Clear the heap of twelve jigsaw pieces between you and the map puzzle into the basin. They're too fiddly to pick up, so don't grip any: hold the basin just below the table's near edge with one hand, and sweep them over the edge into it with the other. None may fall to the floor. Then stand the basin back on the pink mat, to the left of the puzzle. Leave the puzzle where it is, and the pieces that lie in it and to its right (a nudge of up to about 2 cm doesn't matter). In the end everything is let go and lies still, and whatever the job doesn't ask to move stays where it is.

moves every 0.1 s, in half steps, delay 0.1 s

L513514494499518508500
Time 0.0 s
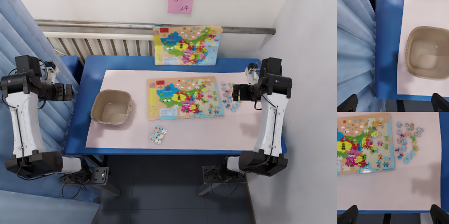C560 R586673369500589546600500499095 L391673366496589546600503504095

L526526491497534514500
L539540485498552522492
L544538484501564527492
L544536484504570531490
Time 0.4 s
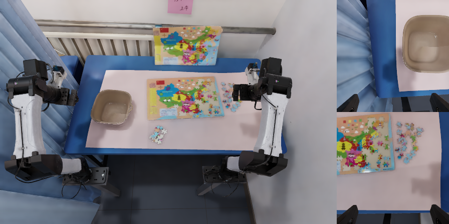C560 R586673369500589546600500499095 L396680363499591542598508484087

L543534488506572532495
L543536490506572534492
L543538490504572533495
L543540490504572531492
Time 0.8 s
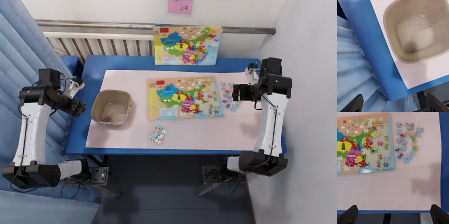C560 R586673369500589546600500499095 L404687360502591540584521450078

L543540490504572531495
L541540489504572531492
L543540490504574531495
L543540490504572531493
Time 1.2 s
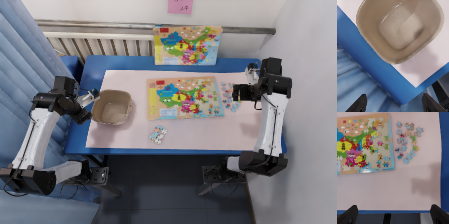C560 R586673369500589546600500499095 L411695357504592538556529423069

L543540490504572531495
L543546490505572529492
L540550491505572529494
L538572501503566527493
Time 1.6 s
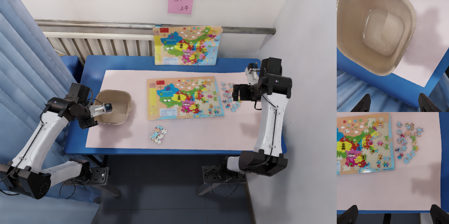C560 R586673369500589546600500499095 L419704354504594535519533408059

L538586513503562525500
L526582523505542517500
L518568532506526511500
L511534530509514504500
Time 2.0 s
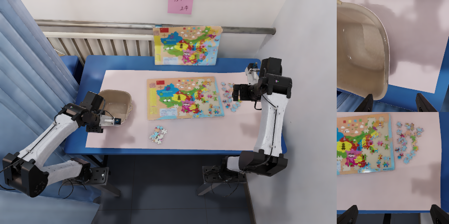C560 R586673369500589546600500499095 L423718354503595531492532405056

L508512524510508500500
L506500513506506499500
L503500507
hold
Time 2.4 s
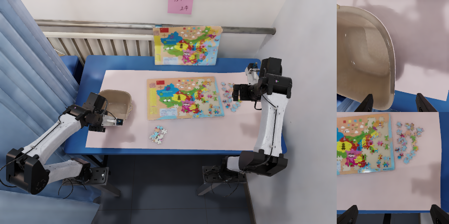C560 R586673369500589546600500499095 L424719357504594535489535407056

hold
hold
hold
hold
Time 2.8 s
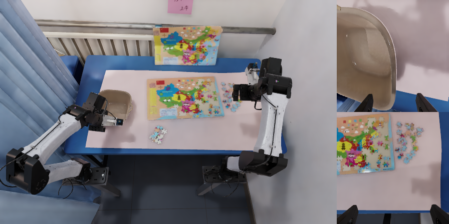C560 R586673369500589546600500499095 L424719357504593535488536407056

L501518504500498500493
L502534511500498500493
L505556519500496500484
L507564528502494500488
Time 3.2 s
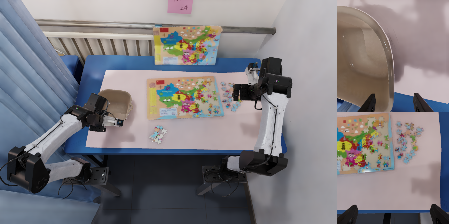C560 R586673369500589546600500499095 L424724357503594534488534407044

L508556532504494499487
L508544534507494497492
L507520530509494496465
L506506521509494498469
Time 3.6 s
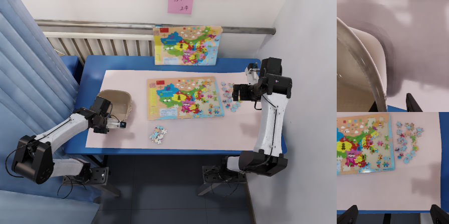C560 R586673369500589546600500499095 L425733360502594533488533406012

L502500513505496497489
L497508493
L497506495
L499506496
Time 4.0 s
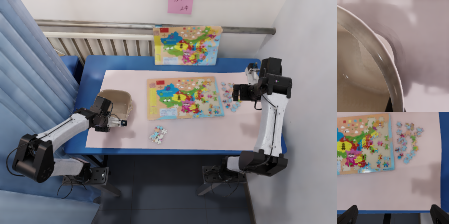C560 R586673369500589546600500499095 L426733363503593537489537408002

L499492496
L499478496
L504456491
L509434485
L516428489
L520432490507498497499
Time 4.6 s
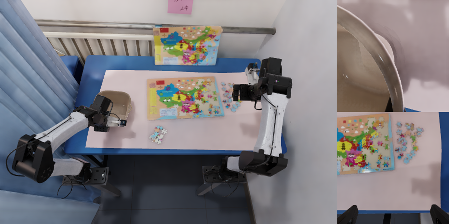C560 R586673369500589546600500499095 L426728360502595533490533406002

L514450492506498499499
L507466497506496499499
L501470506506496499499
L502470513509498498499
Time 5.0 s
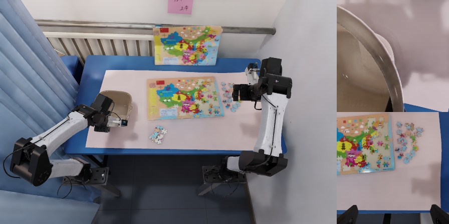C560 R586673369500589546600500499095 L427726358502595531490531405002

L503468515511498498499
L505468515513500498499
L503472515511500498499
L502482509508500499499
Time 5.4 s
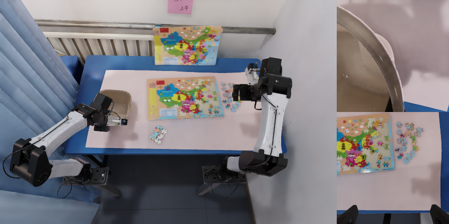C560 R586673369500589546600500499095 L428723359503594534491534406002

L501492504
hold
hold
hold
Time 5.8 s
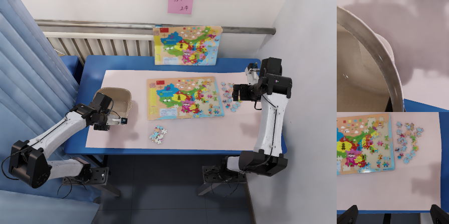C560 R586673369500589546600500499095 L428722359503594535491535407002

hold
R477512504504488503500 L516502479
R452522507509476506500 L533502455
R420534514517458509500 L554502418498498500499
R394532521526444513500 L561510391496492499499
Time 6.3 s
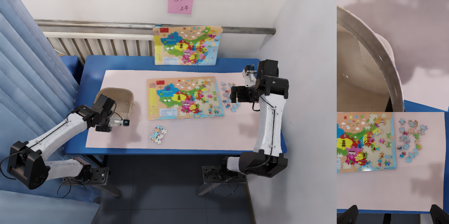C560 R581678369496589545600501507095 L435720355505593537488538408002

R377530528533434518500 L565518368493486503499
R368532534537428521500 L565522359493480505499
R362532540539424521500 L565522359495474505499
R358530541541422522500 L564520365497468508499
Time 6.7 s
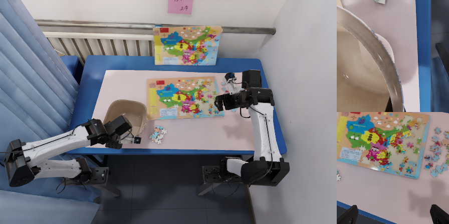C560 R563689370473584547592508539095 L451721331508594534482535408002

R356524540542422524500 L568512374501466506499
R357522538542422524500 L571506379506466503499
R355522538542422526500 L571506381506468503499
R355528538540422526500 L571506381508468503499
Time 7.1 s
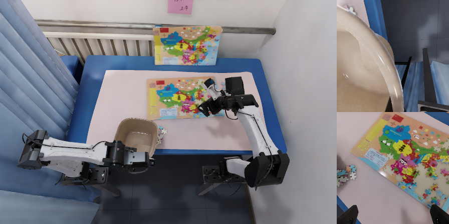C560 R543698374448574543570508570095 L467722307507594533486534407002

R353528534540422528500 L571508383507472505499
R354526530542420528500 L571510383509474506499
R354524528541420530500 L568516386509478508499
R355524524541420530500 L566522388508480510499
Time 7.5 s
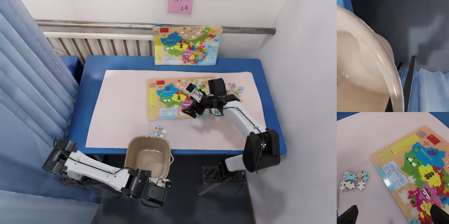C560 R522709379428564528539504592095 L484722283507594533494534406002

R356524520541420530500 L536564425508482514499
R356516520543418532500 L509604461509486516499
R355510524544420535500 L480636498509488518499
R358518518542422534500 L481650513510492514499
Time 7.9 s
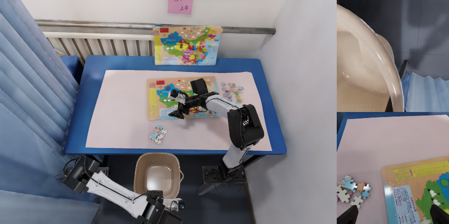C560 R502720382416554505503495600095 L492732271504594534498534406002

R384536503531436528500 L483656513506496509499
R406552491524450525500 L490656510505498505499
R434558482515468519500 L493650515
R448558484511480516500 L494646519
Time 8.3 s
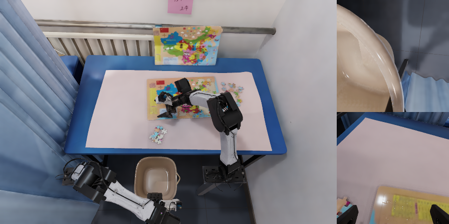C560 R487732383413548489478484596095 L491754271501594535499535406002

R459546488508488514500 L493606539
R470538488506492511500 L491566561505498505499
R482532488500494510500 L488530575505500507499
R488526490497494508500 L486516577505500507499
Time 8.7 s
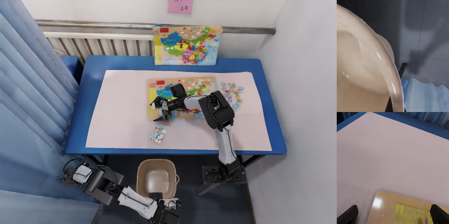C560 R482739382412546488476477594095 L492766276502594534502534406002

R492522490495496505500 L480510555506504509499
R492522488495496505500 L479502535507506507499
R494516487493494505500 L484496519507506505499
R495514485493494503500 L483496517507504505499
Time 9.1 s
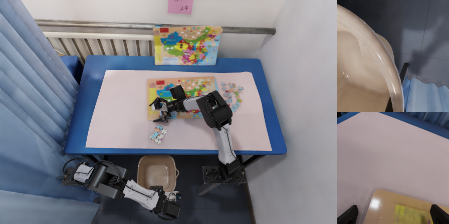C560 R482742383411545489476475594095 L492768281501594534502534406002

R495510483491494502500 L480496519507504505499
R497512485491496502500 L480496521507504507499
R497510485491496502500 L483496517507504505499
R497510483491496502500 L490496512505502505499
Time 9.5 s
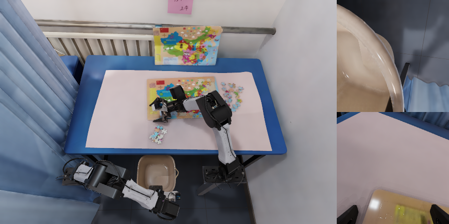C560 R481741383411544489476475594095 L490767281501594535500535406002

R497510483492496501500 L490496510
R499510486492496501500 L492498509
R500510490494498499500 L495500505
R501508492 L497500504
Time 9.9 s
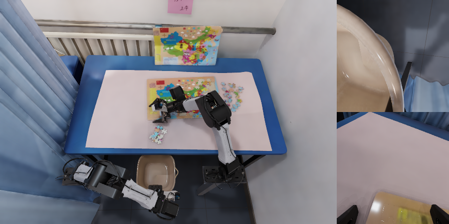C560 R481742381410542486475477594095 L489767282499593537498537407002

R503508496
R503508496
R502508498
R502508498
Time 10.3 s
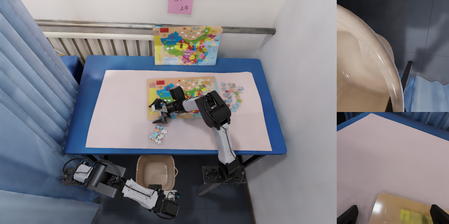C560 R481742381410542486475478594095 L489767283499593537498537407002

R502508498
R502506498
R502508498
R502508498
R502506498
R502504490
R501504482
R498502469
R494502456
R491500451
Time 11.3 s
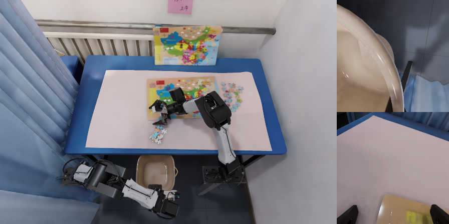C560 R481742376410540484474480594095 L489767283499593537498537407002

R488498455505502497500
R489498459507504497500
R489498463507504497500
R489498461507506497500
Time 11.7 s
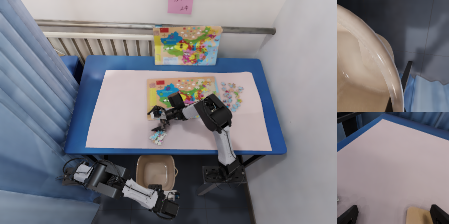C560 R479742367410540482473481594094 L489767283499593537498537407002

R487496461507506497500
R489498459507506495500
R489496461507504497500
R492496464507506497500
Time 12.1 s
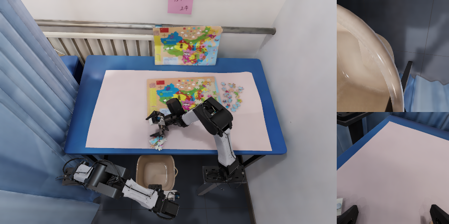C560 R477742359411541482472481594094 L489767283499593537498537407002

R495496462507506497500
R497498461507506497500
R497498461507506497500
R499498461507506497500
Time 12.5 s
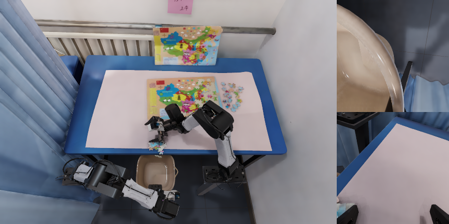C560 R477742351411541483472480594094 L489767283499593537498537407002

R501498462505506497500
R500502465504504499500
R501506472504504499500
R502506476503504496500
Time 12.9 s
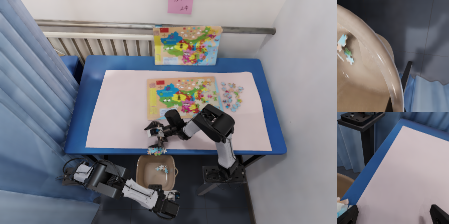C560 R476742344410541483473478594094 L489767283499593537498537407002

R503508474503504496500
R504508470501504494500
R503504474503504496500
R504506470501504494500
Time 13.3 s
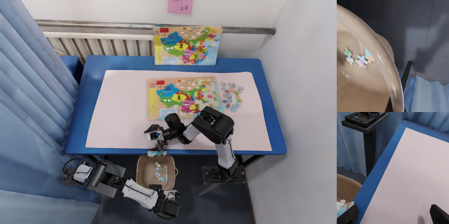C560 R476742340410541485474477594094 L489767283499593537498537407002

R504506466
R506506467499502494500
R506506469
R503478486
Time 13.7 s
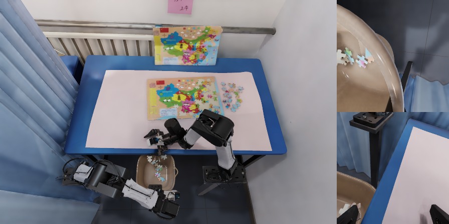C560 R478746332413546483472482594094 L489767283499593537498537407002

R493438507507506507500
R488402534506504511500
R482378554508504514500
R477388600507502516500
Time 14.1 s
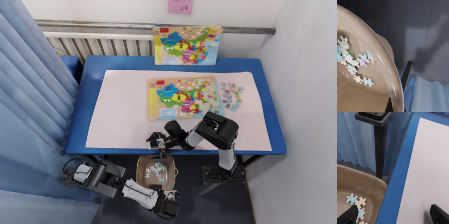C560 R480742332415549484473484595094 L489767283499593537498537407002

R477406636507500516500
R484430654507496516500
R489448646504492511500
R491456626504488511500
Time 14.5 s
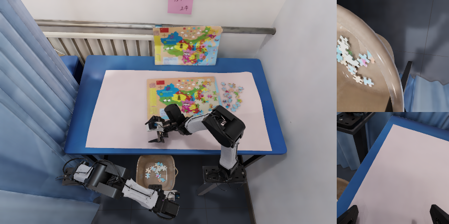C560 R478735356413548490479482596094 L489767283499593537498537407002

R489452616506486513500
R490450588506486513500
R492450568506488513500
R493452535506488513500
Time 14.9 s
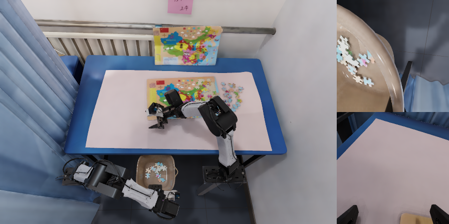C560 R477735372414549488477483596094 L489767283499593537498537407002

R492450521507490516500
R491450515509492516500
R490448519509494516500
R490448523511496516500
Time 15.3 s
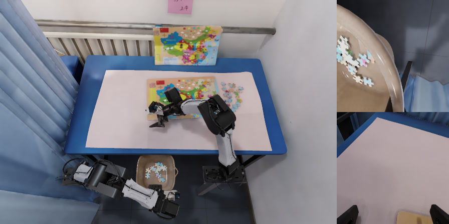C560 R477735371414549485475485596094 L489767283499593537498537407002

R490446523511496518500
R490450523511496516500
R491460517510498514500
R492470511508498510500
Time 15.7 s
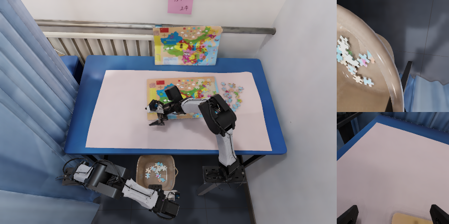C560 R477731374412545485474482595094 L489767283499593537498537407002

R495482503505498505500
R498486502
R500488502
R500492502
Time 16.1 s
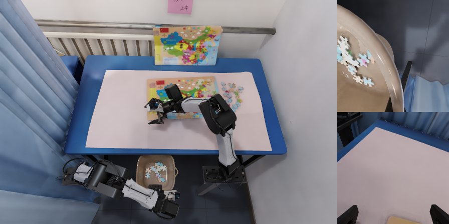C560 R476730374411543484473480594094 L489767283499593537498537407002

R500492502
R500494502
hold
hold
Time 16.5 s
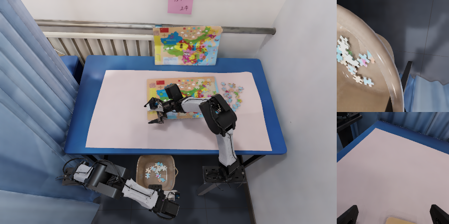C560 R476729374411543485474478594094 L489767283499593537498537407002

R502504498
R502504498
R502504498
R502504498
